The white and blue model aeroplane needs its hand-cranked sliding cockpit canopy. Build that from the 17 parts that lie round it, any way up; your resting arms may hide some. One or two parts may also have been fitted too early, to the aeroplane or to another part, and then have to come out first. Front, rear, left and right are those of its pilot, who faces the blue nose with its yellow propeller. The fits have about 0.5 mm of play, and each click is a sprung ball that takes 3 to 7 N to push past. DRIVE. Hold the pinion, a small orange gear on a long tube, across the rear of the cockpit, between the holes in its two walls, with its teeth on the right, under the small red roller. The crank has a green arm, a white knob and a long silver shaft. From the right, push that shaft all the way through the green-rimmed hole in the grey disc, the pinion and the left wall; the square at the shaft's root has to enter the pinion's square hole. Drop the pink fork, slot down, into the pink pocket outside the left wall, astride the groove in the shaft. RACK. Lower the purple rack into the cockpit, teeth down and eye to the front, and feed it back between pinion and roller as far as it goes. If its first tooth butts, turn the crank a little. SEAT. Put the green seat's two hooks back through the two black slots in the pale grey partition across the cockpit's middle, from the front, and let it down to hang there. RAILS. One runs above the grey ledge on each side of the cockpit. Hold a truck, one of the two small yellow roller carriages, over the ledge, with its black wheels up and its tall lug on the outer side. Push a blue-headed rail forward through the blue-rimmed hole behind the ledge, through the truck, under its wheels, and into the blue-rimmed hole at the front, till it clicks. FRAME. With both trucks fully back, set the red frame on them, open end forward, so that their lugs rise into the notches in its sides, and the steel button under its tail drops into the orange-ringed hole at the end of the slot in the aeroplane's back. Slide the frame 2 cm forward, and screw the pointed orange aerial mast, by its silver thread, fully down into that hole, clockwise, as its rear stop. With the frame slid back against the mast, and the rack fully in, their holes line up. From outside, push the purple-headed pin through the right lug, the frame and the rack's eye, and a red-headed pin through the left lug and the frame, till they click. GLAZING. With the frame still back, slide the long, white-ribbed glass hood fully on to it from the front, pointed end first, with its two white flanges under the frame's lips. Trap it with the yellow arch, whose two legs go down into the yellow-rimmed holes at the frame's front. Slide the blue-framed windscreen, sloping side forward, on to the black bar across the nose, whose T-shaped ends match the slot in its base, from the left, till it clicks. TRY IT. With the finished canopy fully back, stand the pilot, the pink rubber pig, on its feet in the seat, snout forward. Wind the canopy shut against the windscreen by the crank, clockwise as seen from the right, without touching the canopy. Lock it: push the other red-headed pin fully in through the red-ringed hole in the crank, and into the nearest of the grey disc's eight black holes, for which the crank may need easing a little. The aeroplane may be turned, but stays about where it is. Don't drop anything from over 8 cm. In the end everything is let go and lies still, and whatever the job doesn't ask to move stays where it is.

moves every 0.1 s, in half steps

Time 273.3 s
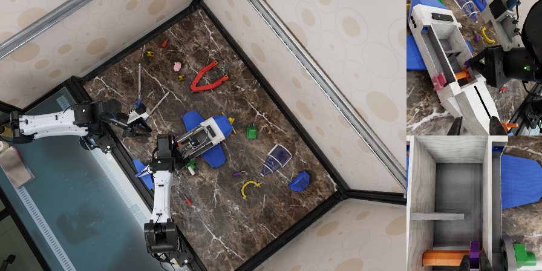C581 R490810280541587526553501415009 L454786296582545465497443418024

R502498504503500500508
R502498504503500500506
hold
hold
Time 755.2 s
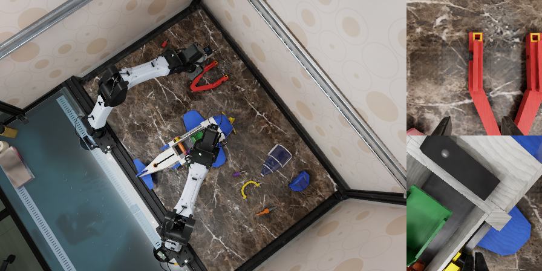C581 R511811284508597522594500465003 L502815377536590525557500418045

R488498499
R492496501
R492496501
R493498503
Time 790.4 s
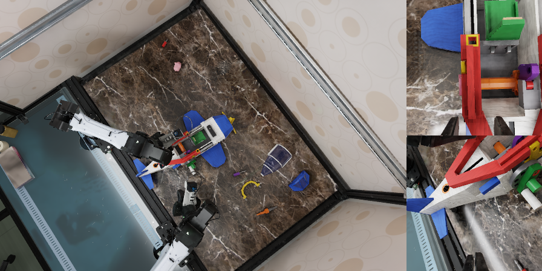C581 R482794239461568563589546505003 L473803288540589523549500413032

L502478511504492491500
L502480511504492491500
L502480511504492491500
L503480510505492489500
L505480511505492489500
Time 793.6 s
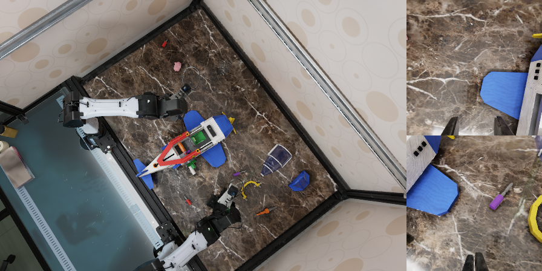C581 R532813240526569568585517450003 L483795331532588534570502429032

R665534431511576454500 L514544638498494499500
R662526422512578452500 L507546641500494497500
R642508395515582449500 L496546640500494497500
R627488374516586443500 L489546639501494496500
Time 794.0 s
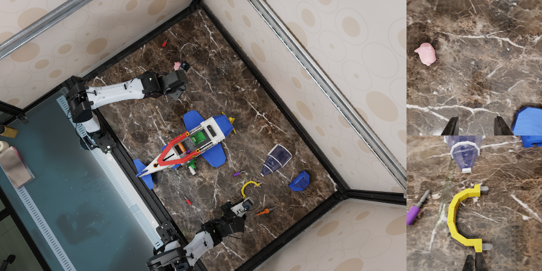C581 R552823226559562552563506422003 L481800355529588537577502436032

R596482377517576446507 L478546637501494496500
R574486390516566450507 L469546635501494496500
R549478432512544459520 L457548632502496497500
R533468464509528467517 L450548632502496497500
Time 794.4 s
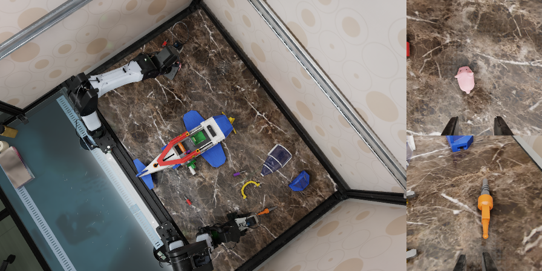C581 R560828212579550535539502408019 L473805378526588540582502443032

R526458484508516471529 L441548627502496497500
R515472489507510480520 L434550623502496497500
R521506495504508491511 L436546607505498496500
R530530499501508496500 L442540591505498496500
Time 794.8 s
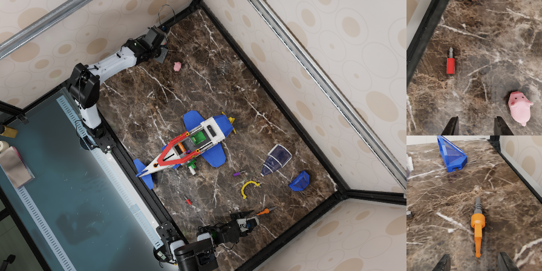C581 R563826212584543534537501407043 L460810398523587543586503449032

R535528503501508496500 L461534565505502496500
R539508504503508492500 L473532547
R532488501504508488500 L490528525500506497500
R523488499503506490500 L499524512500506497500
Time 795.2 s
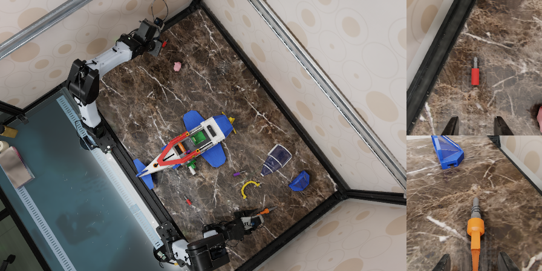C581 R568829213584542533536501407043 L454812405522586545587503450032

R511496495502506494500 L505522503
R505500493501506496500 L508520503
R503498495500506497500 L506520502
R503498495500506497500 L504522501
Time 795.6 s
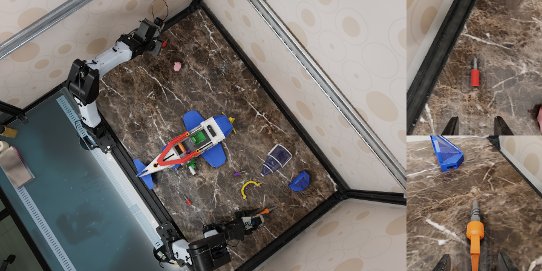C581 R569829213585541533536501407043 L455812406523586545586503450032

R503498492500506497500 L504522501
R503498492501506498500 L504522501
R502500494501506498500 L504522501
R502498494501506498500 L504522501
R501498496 L503520500
R502498494500506497500 L500518500
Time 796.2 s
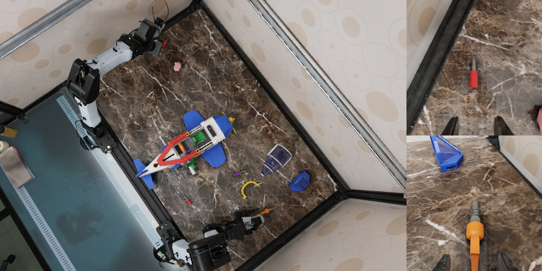C581 R569829213585541533536501407043 L455812406524586545586503449032

R502498494500506497500 L500518500
R502498494500506497500 L500516500
R502498494500506497500 L499512502
R502498494500506497500 L499510502
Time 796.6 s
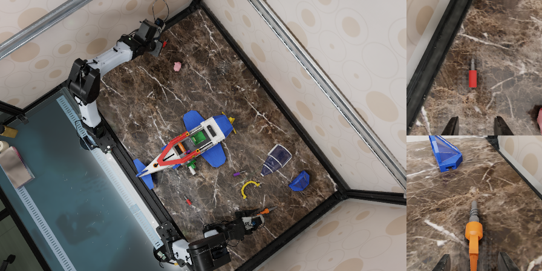C581 R569829212585541532535501406043 L455813406524586545586503449032

R502498494 L499510502
L499510502
L499510502
R497504500 L497510500
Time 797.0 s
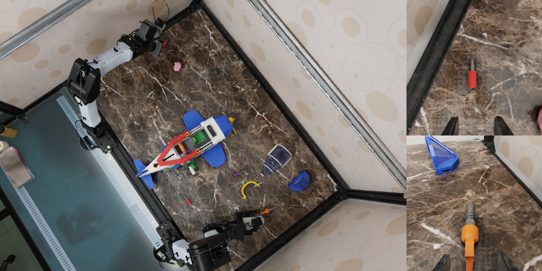C581 R570828212586540531533500406043 L455814406525586545586502448032

R496506502 L497506500
R496506502
R496504502
R496502502
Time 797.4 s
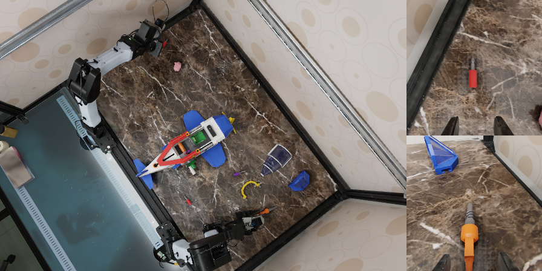C581 R570828212586540530533500406043 L455814406524586544586502448032

R496502502
R496502502
R496502502
R505508506
R515512510
R528518515
R537514517
R536512516498498499500
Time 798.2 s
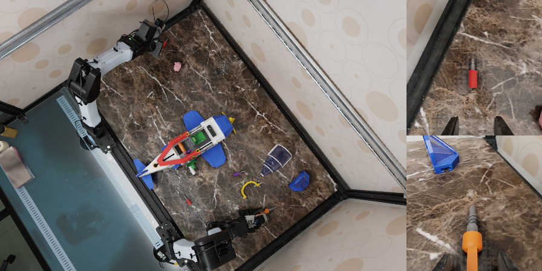C581 R574831214586540531533500406043 L455814406525586544586502448032

R525510510
R519512508
R515516506
R515518506
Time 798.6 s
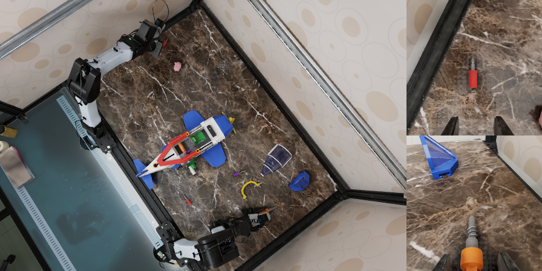C581 R577831215587539531534500406043 L455814406525586544586502448032

R514516508
R513516507
R513516507
R507516505
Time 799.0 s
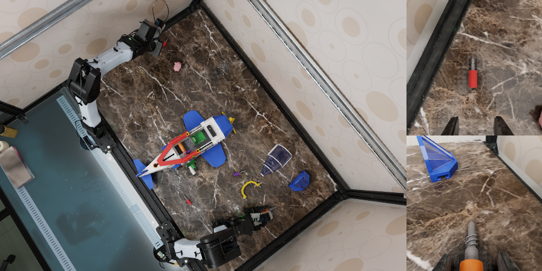C581 R580832216587539531534500406043 L455814406525586544586502448032

R502514504
R499514502
R499512502
R499512502
R500512500
R500512500
R499512502
R499510502
R499510502
R500510500
R500510500
R500510500
R500510500
R499510502
R499508502
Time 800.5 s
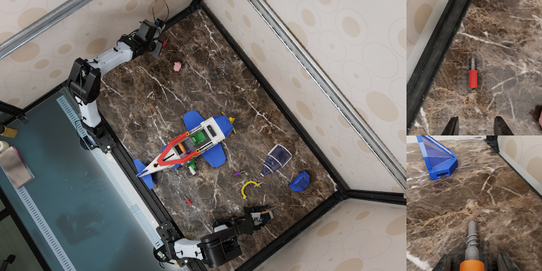C581 R580833216586540531534500406043 L455815406525586544586502448032

R499508502
R500506500
R502504501
R500504500
R500504500
R499504502
R499504502
R500504500
R499504502
R499504502499500502460
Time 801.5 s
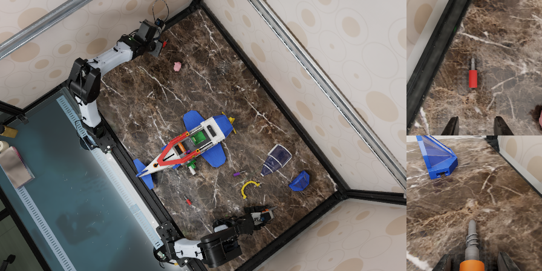C581 R580833216586540531534500406034 L455815406525586544586502448032

R499504502499500502460
R500504500499500502476
R500504500499498502481
R500504500499498502481
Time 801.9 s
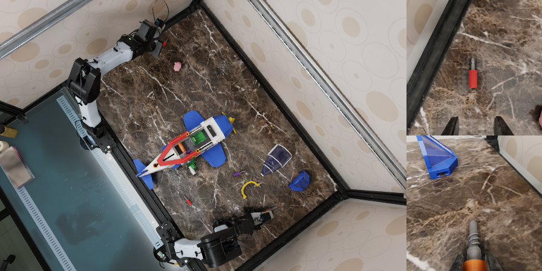C581 R580833216586540531534500406020 L455815406525586544586502448032

R500504500499500502481
R500504500
R500504500
R500504500
R500504500
R500504500
R497504500
R497504500
R497504500
R497504500
R497504500
R498504499
R498504499
R498504499
R497504500
R497504500
R498504499
R498504499
R498504499
R498504499
R498504499
R497504500
R498504499
R498504499
R498504499
R498504499
R497494500
R497484500
R498456499
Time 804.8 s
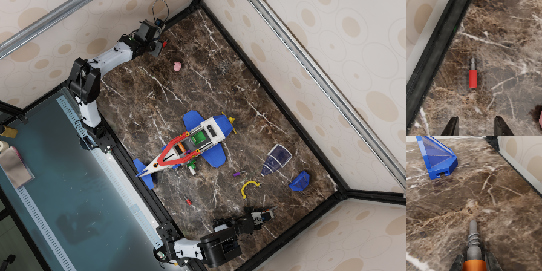C581 R580833216586541531534500406020 L455815406525586544586502448032

R496428499
R498378499
R498344499
R497330498
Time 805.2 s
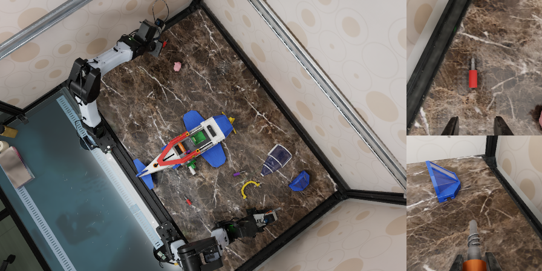C581 R580815216586539531534500406020 L455815406525586544586502448032

R497334498
R494346505500498507490
R486356512498496513490
R478390558503488527490
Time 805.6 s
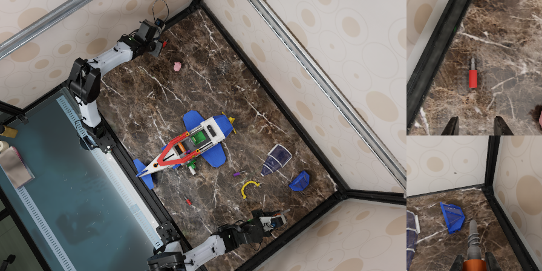C581 R581787219587538533535501406020 L455815406525586544586502448032

R471418599508480537490
R456458633509476549490
R445488642509476556490
R428510638508478560490
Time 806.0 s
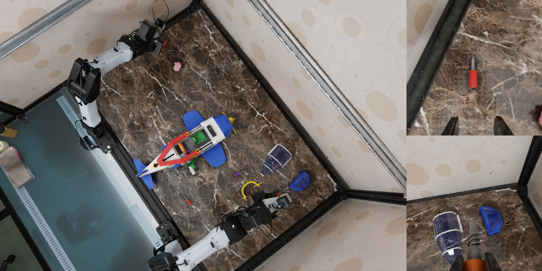C581 R577777241572552546547511413020 L455815406525586544586502448032

R416510634506480561490
R393498618504482557490
R381486607500484554490
R363486589496488554490
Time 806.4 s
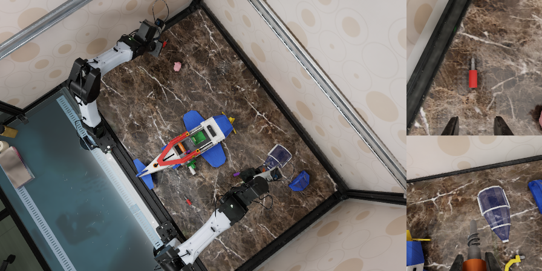C581 R561777263549569553554524419020 L455815406525586544586502448032

R355492576492490553490
R345500561487490552490
R342504552484490553490
R339506542484492550490
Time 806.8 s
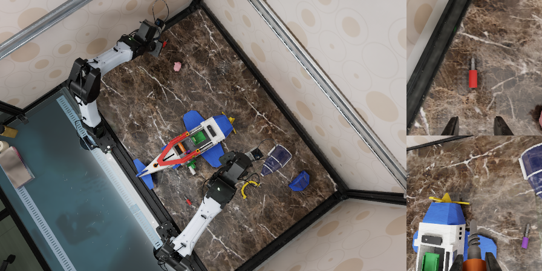C581 R537776276526582551555531422020 L455815406525586544586502448032

R337504536482494549490
R335506524481494548490
R334506519482494546490
R335510507481496543490
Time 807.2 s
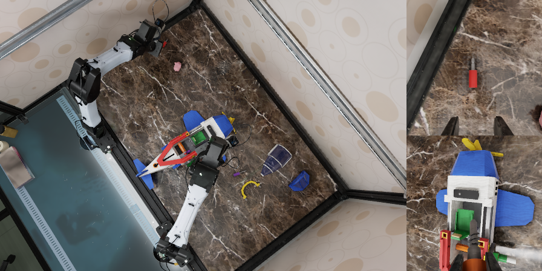C581 R511778282504590543554534423020 L455815406525586544586502448032

R334510502480496542490
R335508483476496537490
R340504466473498535490
R343502444469500529490
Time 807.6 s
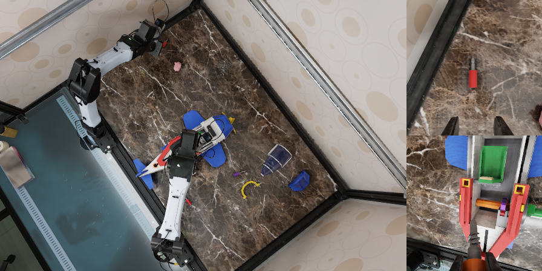C581 R484782281487594530554533422020 L455815406525586544586502448032

R347500432466500527490
R354498415462500522490
R360498404459502520490
R405532420449506510490
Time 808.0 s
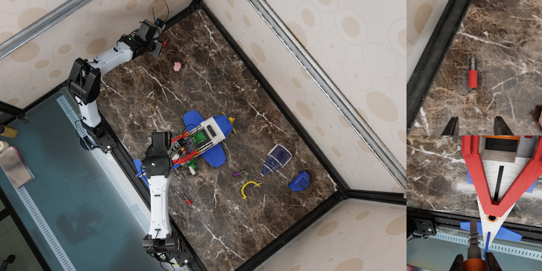C581 R459783271477597512556523420020 L455815406525586544586502448032

R448568438440508501490
R487576463449510495490
R501564478464510496490
R504530484482508497490
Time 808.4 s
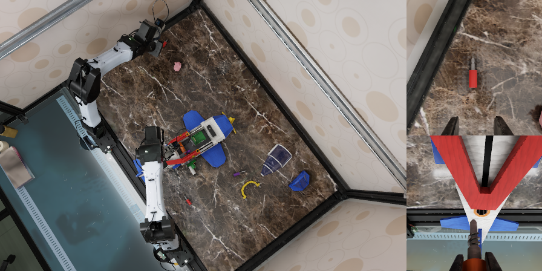C581 R454795267477597490554504416020 L455815406525586544586502448032

R506514482491506499490
R504514484494504498490
R505512486496504499490
R504506491
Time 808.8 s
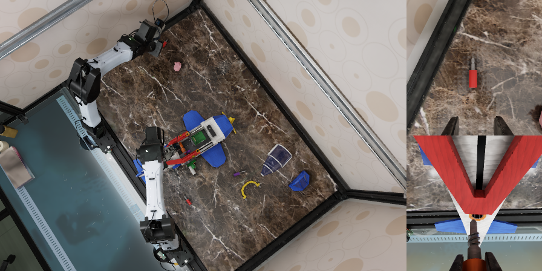C581 R454798266478597488554502416020 L455815406525586544586502448032

R504500491
R504496491
R505496489
R504496488
R504496488
R505496489
R504496488
R504496488
R504496488
R504496488
R504496488
R504496488
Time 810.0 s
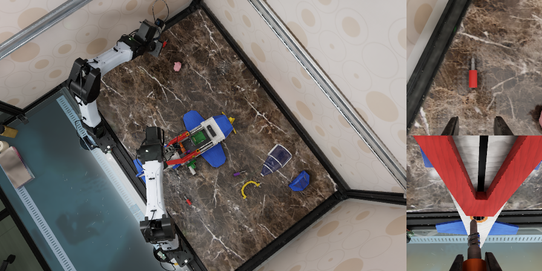C581 R454798267478597488553502415020 L455815406525586544586502448032

R505496489
R504494491
R503492492
R503490492
R503490492
R503490492
R503490492
R503490492
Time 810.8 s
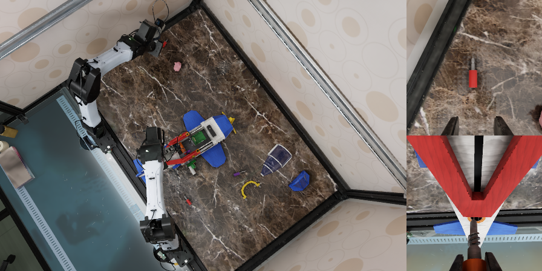C581 R455798266478597487553501415020 L455815406525586544586502448032

R502490494
R502492494
R502494497
hold
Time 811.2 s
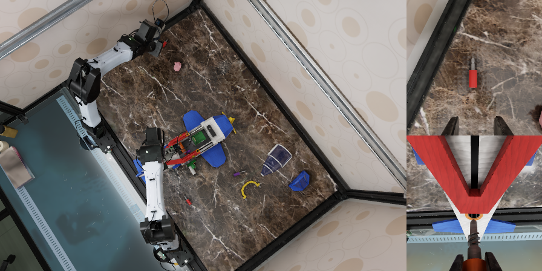C581 R455798265478597487553501415020 L455815406525586544586502448032

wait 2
R500504500
R498510499500500497490
R497512500
R499514504501500496490
R499516509
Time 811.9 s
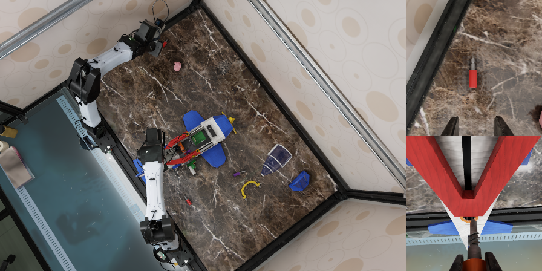C581 R455799264479597485552499415020 L455815406525586544586502448032

R499518509503500495490
R497520508
R500500500500500500490
R500500500
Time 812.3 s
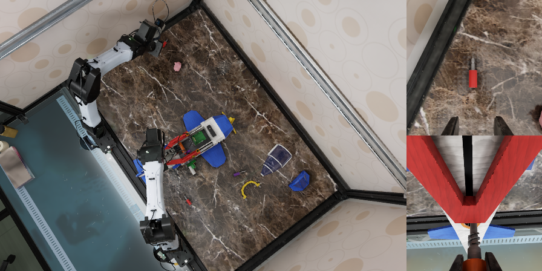C581 R455801265479597486552499414020 L455815406525586544586502448032

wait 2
R500494503501500498490
R500490507504500498490
R499490509
R497490510503498495490
R499494509
R498502503501498496490
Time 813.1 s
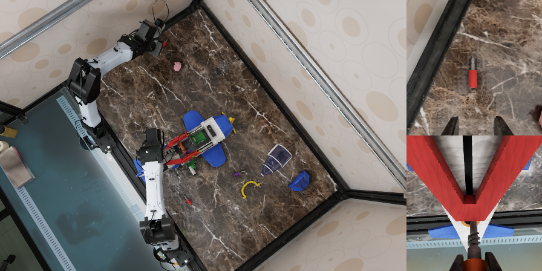C581 R455800265480597487552499414020 L455815406525586544586502448032

R497508500
R496512502
R496516502499498494490
R495518504
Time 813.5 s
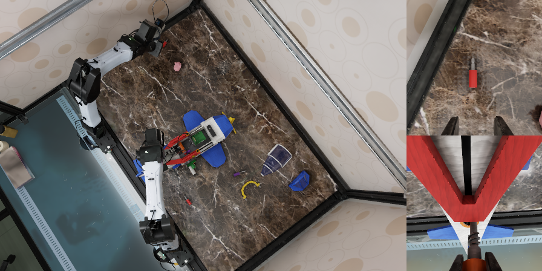C581 R455800264481597486552498415020 L455815406525586544586502448032

R497520505
R497516505501500498490
R497512505500500500490
R497510505
